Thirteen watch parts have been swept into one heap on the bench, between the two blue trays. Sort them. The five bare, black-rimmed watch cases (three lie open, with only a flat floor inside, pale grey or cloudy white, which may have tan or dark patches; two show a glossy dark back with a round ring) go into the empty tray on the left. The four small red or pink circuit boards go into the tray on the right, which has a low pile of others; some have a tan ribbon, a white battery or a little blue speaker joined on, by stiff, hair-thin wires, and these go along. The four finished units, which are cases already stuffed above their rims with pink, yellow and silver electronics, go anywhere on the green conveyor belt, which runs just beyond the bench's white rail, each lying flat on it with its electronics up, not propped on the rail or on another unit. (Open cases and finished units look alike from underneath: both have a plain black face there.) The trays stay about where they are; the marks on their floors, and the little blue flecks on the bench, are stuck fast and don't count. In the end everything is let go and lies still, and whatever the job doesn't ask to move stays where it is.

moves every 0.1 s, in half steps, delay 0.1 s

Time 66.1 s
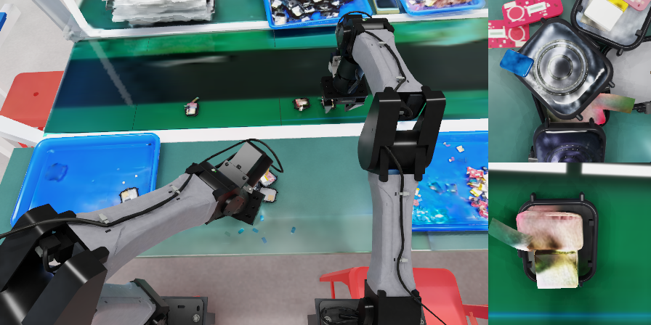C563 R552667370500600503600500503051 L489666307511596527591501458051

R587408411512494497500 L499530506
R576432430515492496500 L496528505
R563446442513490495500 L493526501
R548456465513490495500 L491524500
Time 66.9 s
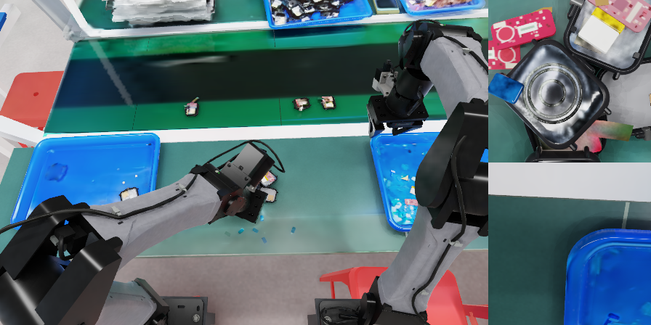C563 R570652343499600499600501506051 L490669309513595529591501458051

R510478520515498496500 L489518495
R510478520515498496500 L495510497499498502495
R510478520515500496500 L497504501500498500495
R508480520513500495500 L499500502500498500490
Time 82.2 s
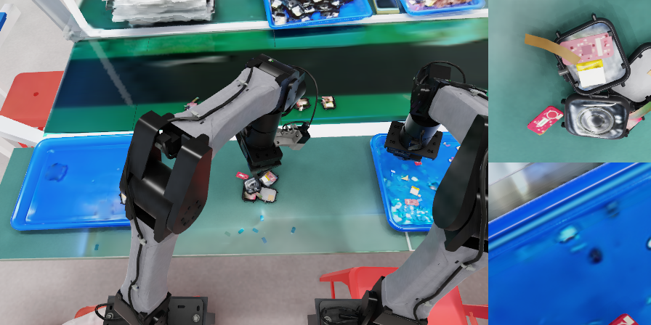C563 R586666334520598508589485458009 L496657325484598488533494406057

R505526489490498502500 L496484485490504498500
R505522489492498503500 L497486488492502498500
R503512493 L499492488492500498500
R502504496 L501494494
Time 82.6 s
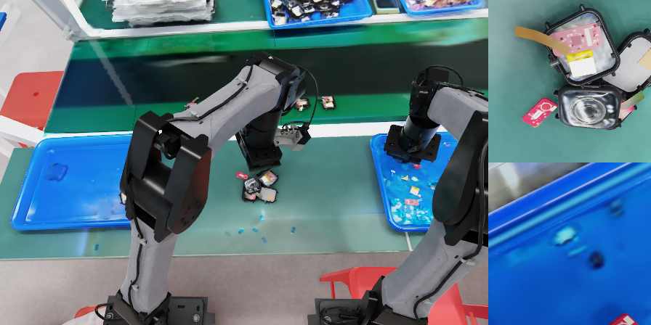C563 R587669333519598505590485459009 L496655324483598487531492405057

L502498496
hold
L500504500
hold
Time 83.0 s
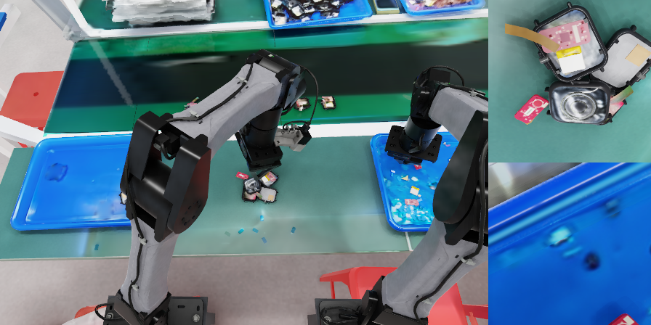C563 R587670333519598504590484459009 L496654323484597484531490406057

hold
hold
hold
hold
R498502499499500502514 L503520499499498493500
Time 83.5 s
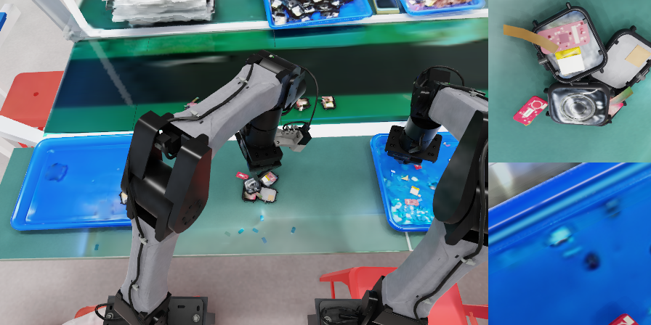C563 R587670333519598504590484459009 L496655323484597484531489406057

R498502499499500502514 L506538496499498484500
R495478497499496502510 L508560493497496479500
R492454498498494504500 L512564499500494471500
R473418500498470510500 L515548510506494474500
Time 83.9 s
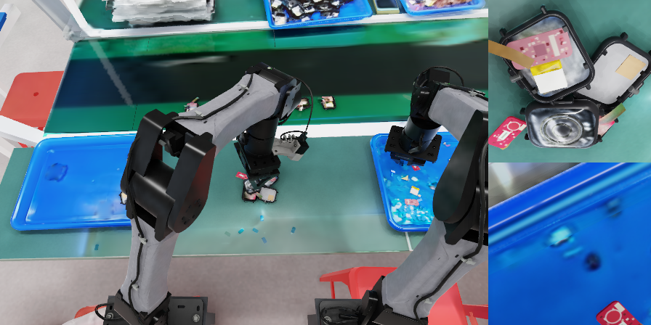C563 R587670333519598504590484460022 L495662319487596477532483407057

R452386504496448518500 L519534516510496478500
R428378503498436523500 L520518518513498482500
R408382498499430526500 L515514514513500486500
R405408490498440523500 L510510511510500489500
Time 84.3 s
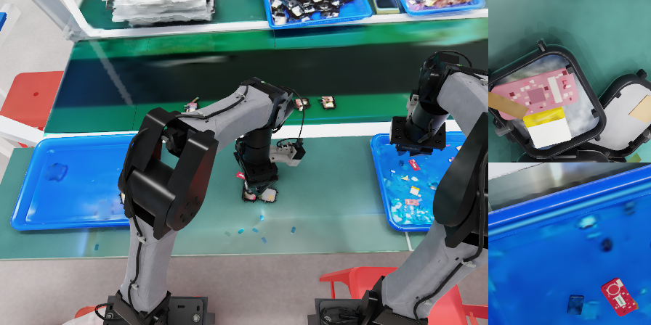C563 R585662335514599504596488475022 L496669319493597476533480408057

R415428488498450519500 L508506511509500491500
R442446486499468515500 L508502511509500491500
R465452490502482510500 L505504507508500493500
R476454495505490507500 L504500506507500495500
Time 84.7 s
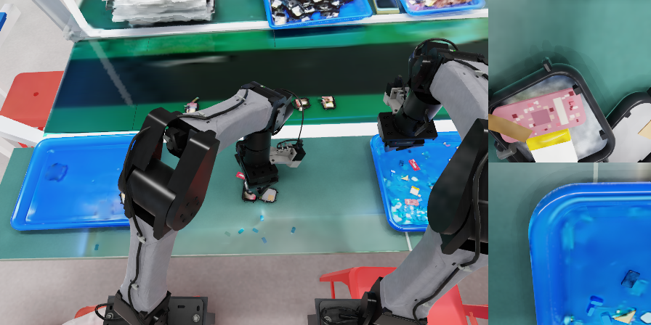C563 R574655334504600502600496501022 L497672319495597478533481407057

R480454499508492506500 L505498507507500495500
R482454500509494504500 L505496507507500495500
R482454500509496504500 L505496507507500495500
R486458502507496503500 L505496507507500495500
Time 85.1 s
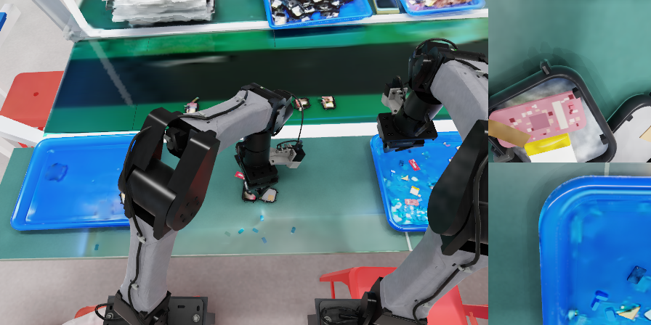C563 R573654334503600502600497503022 L496672319495597478533481407057

R488474501505498503500 L505496507507500495500
R494492499 L505496507507500495495
R495506496 L505496507507500495495
R499508497 L504496506504500495490
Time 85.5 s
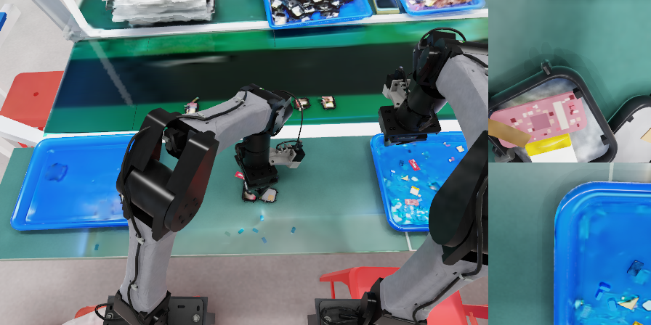C563 R572648335501600506600498504022 L496672319496598479532481407056

R501506498 L503494504504500497490
R501506498 L501494503501500498490
R501506498 L500492500500500500490
R501506498 L500492500500500500495
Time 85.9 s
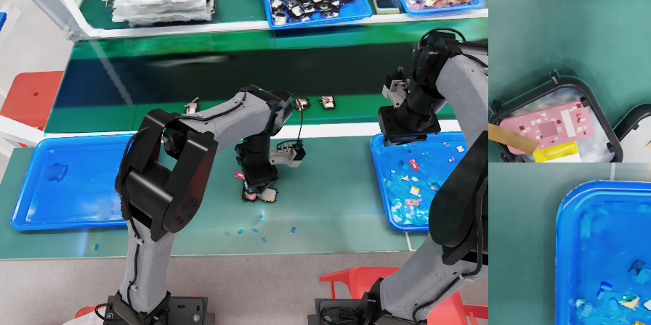C563 R571648334501600506600499504022 L497672320497598481532483407044

R501506498 L500494500500500500495
R501506498 L500482500500500500495
R501506498 L499472502500500500505
R501506498 L496456503504496497500
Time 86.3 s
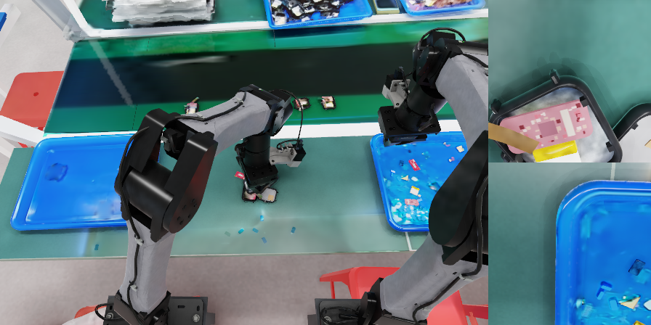C563 R571648334501600506600499504022 L497672320497598481532483407044

R500504500 L496440503508490497500
L489428499517478493500
L480426495525464490500
L465432485530450483500
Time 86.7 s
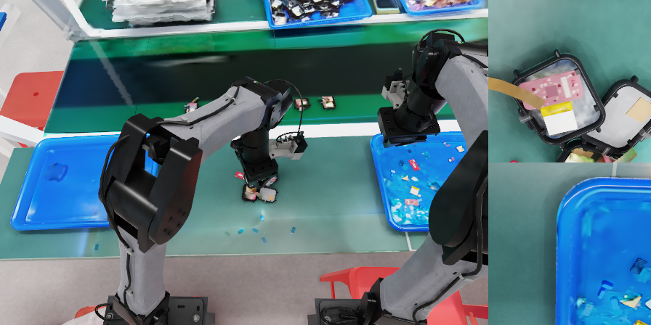C563 R571649334501600505600499504022 L498665321501599486533487407044

L460438490537442478500
L463448498537442473500
L472454509535446473500
L482468516528456478500
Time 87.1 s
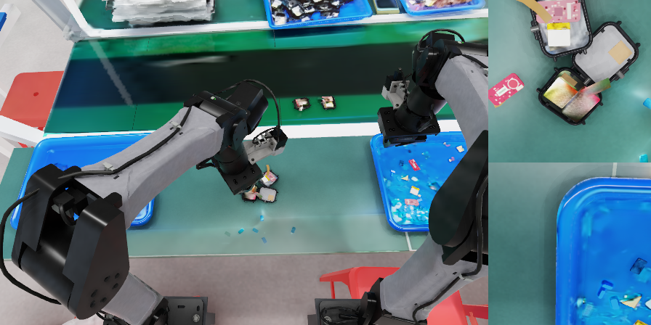C563 R571649334501600505600499504022 L489651314514599506554497416044

L491480520522464482500
L498492523515476487500
L502500523508482493500
L504502524506488496500
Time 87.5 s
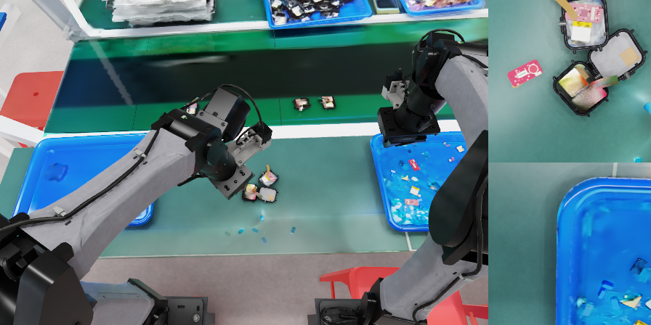C563 R571649334501600505600499504022 L486647314520597517565500424044

L503502521506490496500
L504502520505492498500
L502502519505492498500
L501504516503494499500
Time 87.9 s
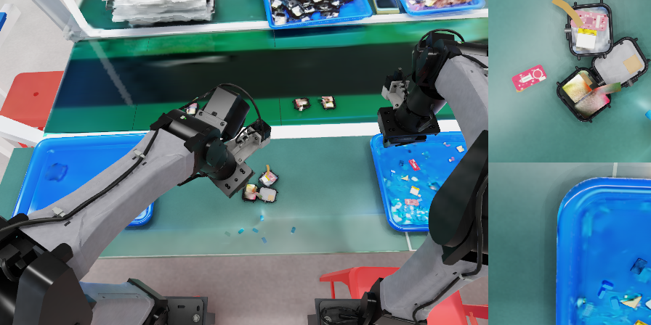C563 R571649334501600505600499504022 L487647314521596518567500426044

L498504513
L498506508
L498506504
L499506502
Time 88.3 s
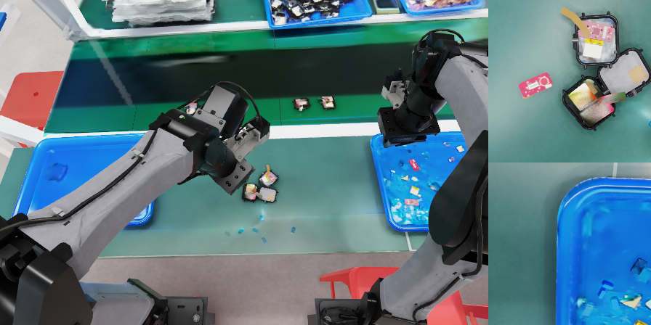C563 R571649334501600505600499504022 L487647316522595520569500427044

L499506502
L499504502
hold
hold
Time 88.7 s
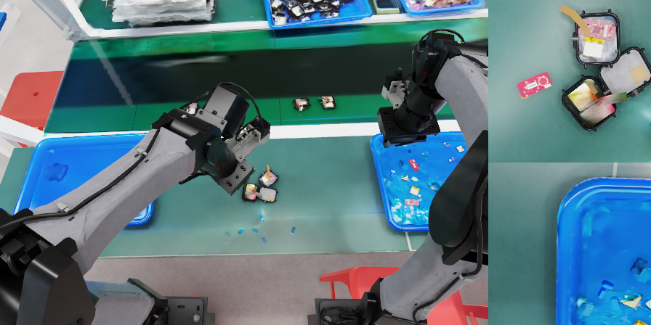C563 R571649334501600505600499504022 L487648316521596519569499428044

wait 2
L476500504499494502500
L452502508496486500500
R480504495498488499540 L405508514488474501500
R460506490498478499540 L370514511483466503500
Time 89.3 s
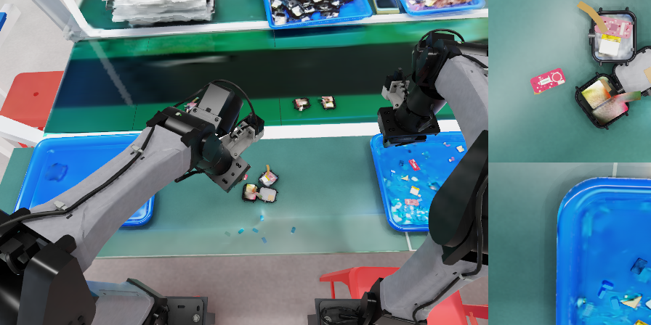C563 R571649334501600505600499504031 L483648319520596521573499432044

R423508481496456498521 L347520505476462504500
R397504475499440497500 L345524495471462504500
R378494473502426496500 L349526492470462503500
R372484472506420496500 L353522496471464501500
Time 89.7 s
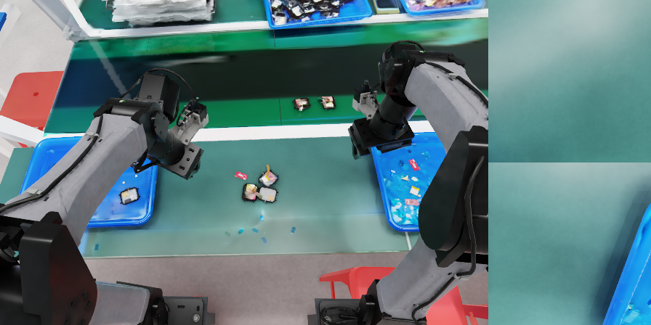C563 R557654330500600499597501525061 L455651325511598518590498456044

R371480474508418497500 L354512504477464502500
R372486472508416497500 L353510505479462503500
R372490470507416499500 L352512503478462505500
R372492470505416498500 L351514502477462507500
